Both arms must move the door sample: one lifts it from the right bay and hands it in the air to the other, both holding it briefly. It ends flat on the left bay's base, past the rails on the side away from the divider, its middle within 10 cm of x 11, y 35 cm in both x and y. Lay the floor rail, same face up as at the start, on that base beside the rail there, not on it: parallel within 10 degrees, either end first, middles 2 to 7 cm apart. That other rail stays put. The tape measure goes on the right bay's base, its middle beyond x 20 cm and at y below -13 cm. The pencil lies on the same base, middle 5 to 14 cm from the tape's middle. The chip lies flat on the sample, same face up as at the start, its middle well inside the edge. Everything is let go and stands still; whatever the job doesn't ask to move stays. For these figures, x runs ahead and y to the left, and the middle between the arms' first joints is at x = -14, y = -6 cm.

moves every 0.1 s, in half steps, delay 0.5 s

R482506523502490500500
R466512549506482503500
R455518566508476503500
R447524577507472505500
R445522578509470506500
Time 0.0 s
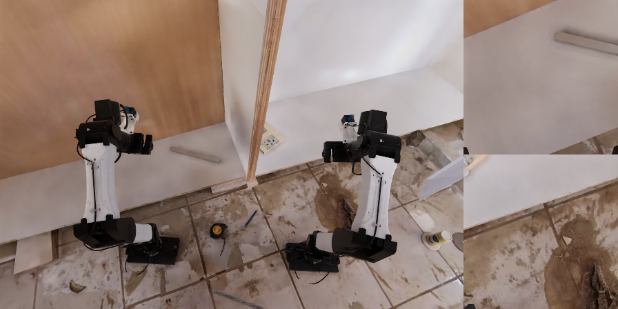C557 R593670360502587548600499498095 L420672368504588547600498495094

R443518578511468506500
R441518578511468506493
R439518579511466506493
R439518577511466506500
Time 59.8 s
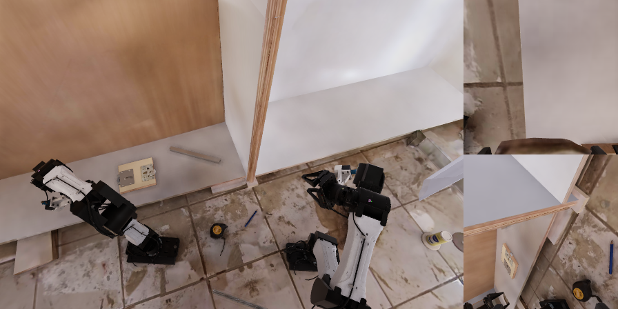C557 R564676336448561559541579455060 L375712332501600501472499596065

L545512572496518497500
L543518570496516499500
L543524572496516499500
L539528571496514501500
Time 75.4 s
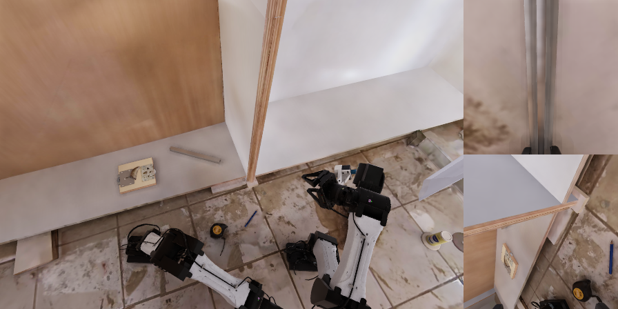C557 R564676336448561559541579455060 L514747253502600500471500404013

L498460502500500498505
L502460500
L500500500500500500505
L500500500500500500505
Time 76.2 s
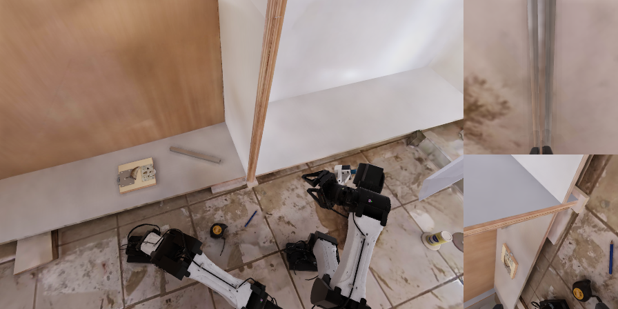C557 R564676336448561559541579455060 L513742253497600501470500405003

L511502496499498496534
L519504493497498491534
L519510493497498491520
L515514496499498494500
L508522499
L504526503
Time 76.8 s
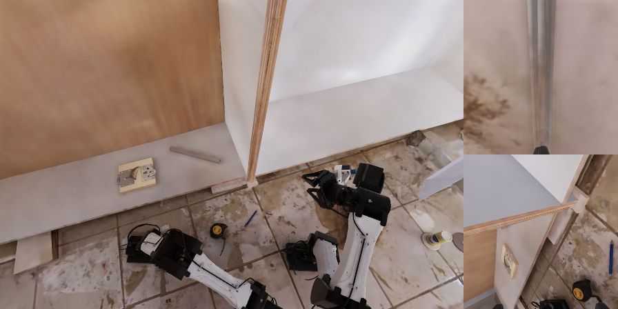C557 R564676336448561559541579455060 L513742253497600501470500405006

L499528504
L499530504
L499532504
L499526504
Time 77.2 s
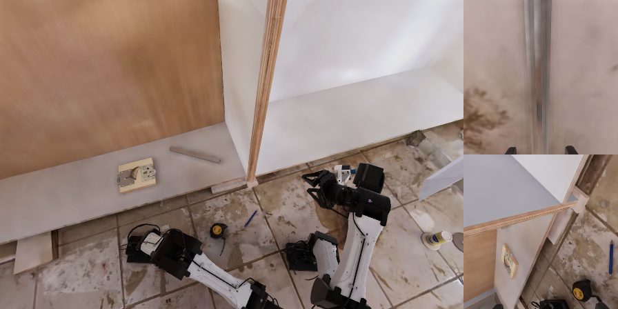C557 R564676336448561559541579455060 L515742252501600499470499405033

L497526506
L497526506
L497522506
L497520506
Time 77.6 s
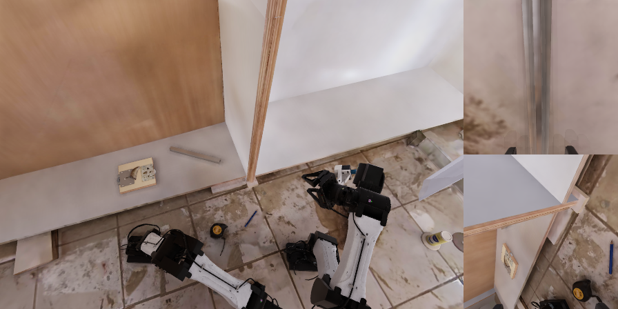C557 R564676336448561559541579455060 L515744251501600499470499405033

L499516504
L497514506
L497514506
L497514506
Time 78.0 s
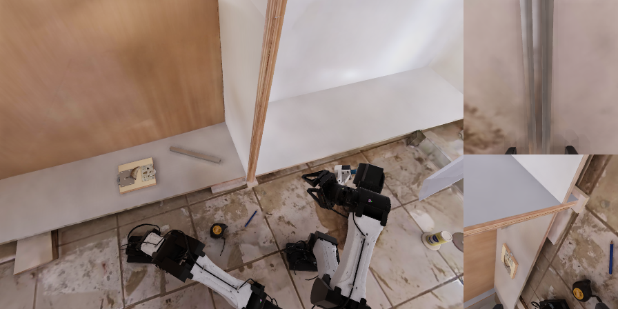C557 R564676336448561559541579455060 L515746252501600499470499405033

L497514506
L497514504
L495514503
L495514503
L495512505
L495512505
L495512505
L498508502502500502495
L500504500500500500495
L500504500500500500494
hold
L498504498
L498504500
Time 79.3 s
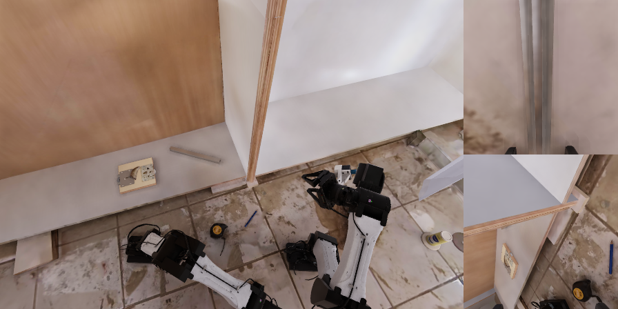C557 R564676336448561559541579455060 L515747252501600499470500405032

L498504500
hold
hold
hold
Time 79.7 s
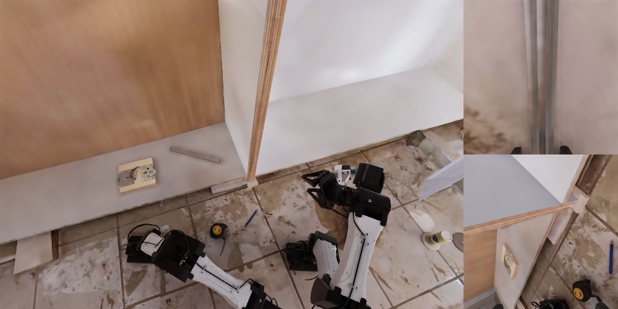C557 R564676336448561559541579455060 L515747252502600500470500405026

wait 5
L498504500500500502495
L498504500500500502495
L498504500500500502490
L498504500500500502490
L498504500500500502490
L498504500500500502493
L496504499500500502495
L498504500500500502495
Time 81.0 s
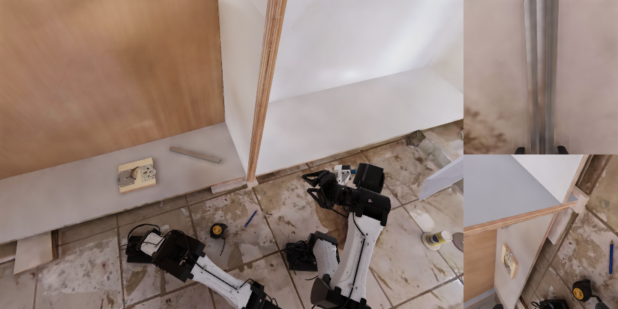C557 R564676336448561559541579455060 L515747252502600500470500405020

L498504500500500502505
L498504500
L498504500
L498504500
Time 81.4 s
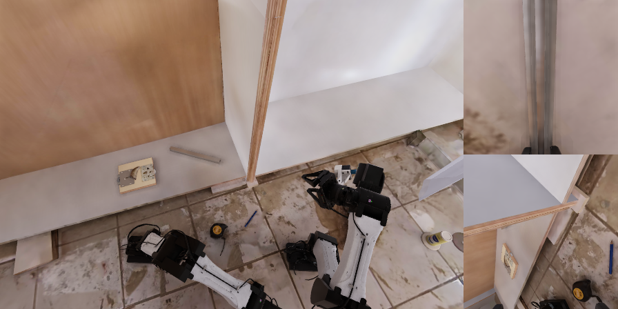C557 R564676336448561559541579455060 L516747252502600500470500405013

L498504500
L498504500
hold
hold
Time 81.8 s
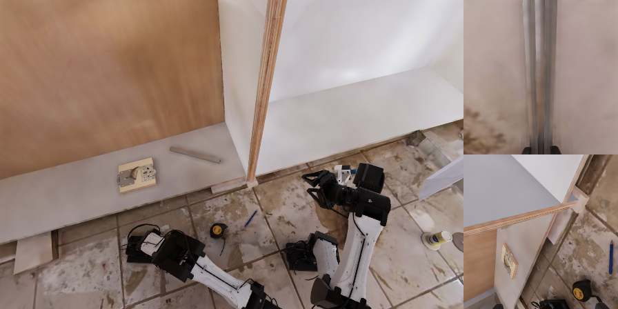C557 R564676336448561559541579455060 L516747252502600500470500405013

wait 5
L500494500
L502486500
L502472498
L502458498
L500434498
L502412500
L506418499
L508432501499500494500
L504446503499500494500
L506450501499500492500
L510450500498500489500
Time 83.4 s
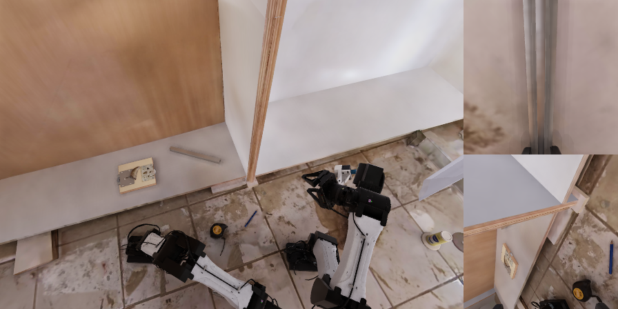C557 R564676336448561559541579455060 L515745251499600500470500405013

L514450498498500489500
L514452498498500488500
L514456498496500487500
L508468499497500491500
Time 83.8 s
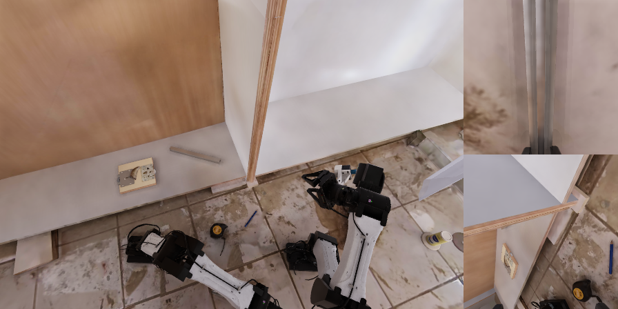C557 R564676336448561559541579455060 L514742252497600501470500404013

L504488503
L500504502
L499510504
L500510502
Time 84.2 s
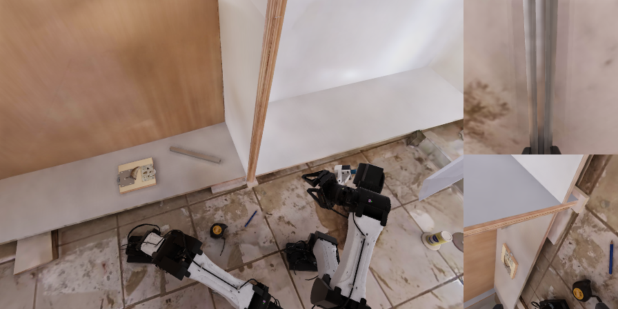C557 R564676336448561559541579455060 L515739251499600500470499404013

L500510502
L500510502
L500510502
L500510500
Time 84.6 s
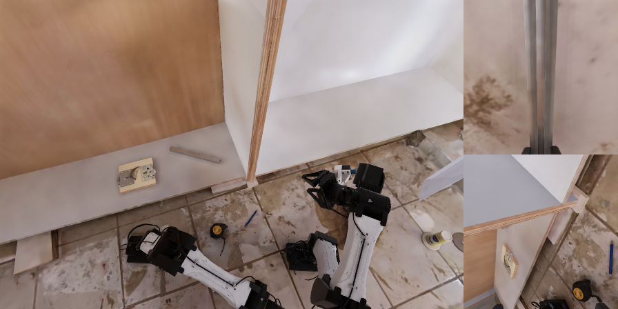C557 R564676336448561559541579455060 L516735251502600498470499405013

L498510500
L498510500
L500508502
L500508502
L500506500
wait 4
L498492528
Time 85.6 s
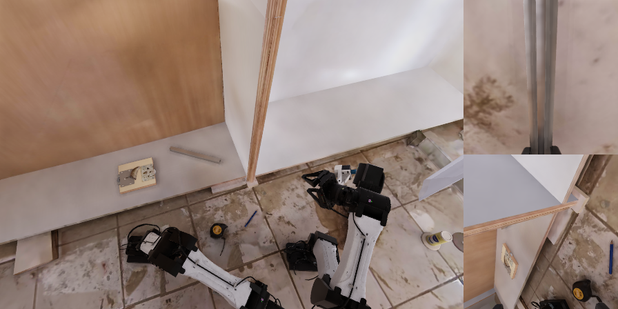C557 R564676336448561559541579455060 L516735251501600499470499405013

L493484558499500504500
L489476583
L495464570
L491450567496502499500
L485446567496504499500
L477450577495506503500
